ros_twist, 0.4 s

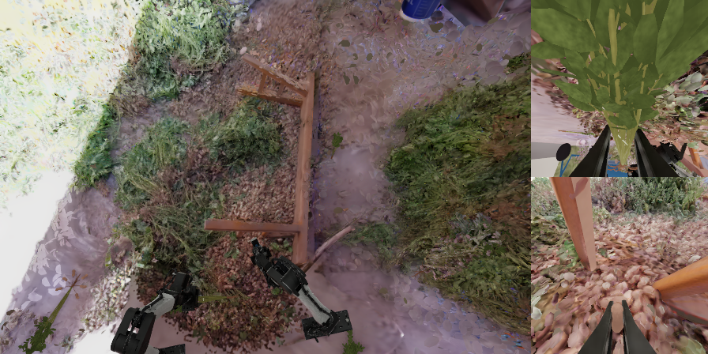R 417 -109 57, 85 25 -46, 29 -96 3, 11. L 205 187 79, -8 -41 -91, 99 -15 -2, 30. Camera 70 -101 1520, 44 -8 -89, -18 -98 0

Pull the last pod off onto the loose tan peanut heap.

right_twist: {linear: {x: 0.001, y: 0.000, z: -0.001}, angular: {x: 0.00, y: 0.01, z: -0.01}}
right_gripper: {position: 0.009}
left_twist: {linear: {x: 0.000, y: 0.000, z: 0.000}, angular: {x: 0.00, y: 0.00, z: 0.00}}
left_gripper: {position: 0.000}
